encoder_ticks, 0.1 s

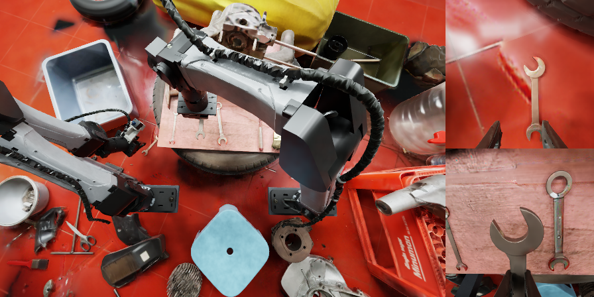R joints 51 122 102 -70 -1 53, 254 73 296, -2 1 -100, -2 -100 -1, 13. L joints 45 132 36 10 26 83, 228 375 65, 35 -26 -90, -63 -78 -2, 40. Camera 55 0 777, 20 1 -98, 2 -100 -1
2632,3437,3209,1251,2034,2648,13,2562,3547,2462,2157,2338,2994,40

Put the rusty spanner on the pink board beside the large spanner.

2637,3463,3231,1251,2045,2656,0,2552,3577,2456,2176,2314,2972,41
